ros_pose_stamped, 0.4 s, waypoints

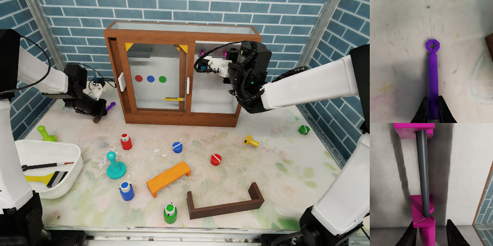R 486 -170 267, 100 0 0, 0 -1 100, 38. L 477 313 19, 55 -13 -83, -19 -98 2, 16. Camera -118 -12 522, 74 -2 -68, 1 -100 3
right_pose: {position: {x: 0.4863, y: -0.1695, z: 0.2673}, orientation: {x: 0.504, y: 0.496, z: 0.502, w: 0.498}}
right_gripper: {position: 0.0377}
left_pose: {position: {x: 0.4770, y: 0.3128, z: 0.0189}, orientation: {x: 0.951, y: -0.088, z: 0.293, w: 0.039}}
left_gripper: {position: 0.0163}

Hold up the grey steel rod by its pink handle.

right_pose: {position: {x: 0.4880, y: -0.1715, z: 0.2636}, orientation: {x: 0.507, y: 0.503, z: 0.494, w: 0.495}}
right_gripper: {position: 0.0383}
left_pose: {position: {x: 0.4771, y: 0.3081, z: 0.0281}, orientation: {x: 0.934, y: -0.118, z: 0.334, w: 0.044}}
left_gripper: {position: 0.0125}
